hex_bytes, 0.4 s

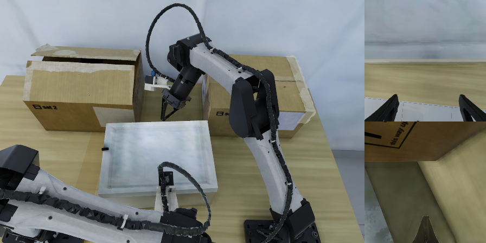R -21 623 435, -47 75 -46, 38 65 66, 0. L -6 596 132, -6 87 49, 100 2 7, 81. Camera 720, 5 83 56, 100 -6 0

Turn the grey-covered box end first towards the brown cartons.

7A37B48367E981A804FFF85F81A8E87E77DA7FB23B
